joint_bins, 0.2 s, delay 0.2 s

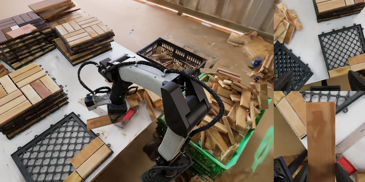R joints 9 86 70 -71 -18 -59, 253 -140 140, -1 31 -95, 93 -35 -13, 45. L joints 12 77 97 -84 7 11, 275 266 303, 45 -3 -89, -2 -100 2, 94. Camera -124 -1 727, 55 -37 -74, -55 -83 0

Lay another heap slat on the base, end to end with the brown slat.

161 150 140 138 126 136 86 128 128 128 128 128 128 255
